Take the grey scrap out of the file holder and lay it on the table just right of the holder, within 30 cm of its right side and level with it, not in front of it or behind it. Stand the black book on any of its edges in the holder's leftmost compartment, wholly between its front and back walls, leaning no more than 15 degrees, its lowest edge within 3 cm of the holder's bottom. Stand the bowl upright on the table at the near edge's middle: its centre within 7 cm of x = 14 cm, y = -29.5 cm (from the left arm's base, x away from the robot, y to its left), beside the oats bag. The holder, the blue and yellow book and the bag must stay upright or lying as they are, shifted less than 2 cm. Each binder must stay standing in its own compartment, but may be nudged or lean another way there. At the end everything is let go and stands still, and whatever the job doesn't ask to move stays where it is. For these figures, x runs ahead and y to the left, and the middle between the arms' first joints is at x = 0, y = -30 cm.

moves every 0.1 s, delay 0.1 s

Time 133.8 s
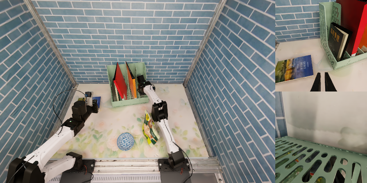C550 R514721434500587550516549414037 L428670372510535593599501489008

R500498499
R500498499
R499498500
R499497501
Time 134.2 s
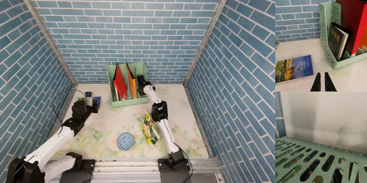C550 R514722434501587549516548414037 L428670372510535593599501489008

R499497501
R499497501
R499498501
hold
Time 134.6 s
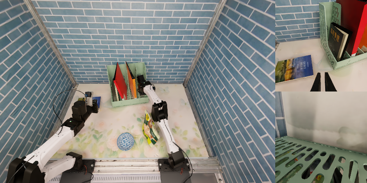C550 R514721434501587549516549414037 L428670372510535593599501489008

hold
R498501501
R497503501501499501500
R497504502
R497505501
R497500501
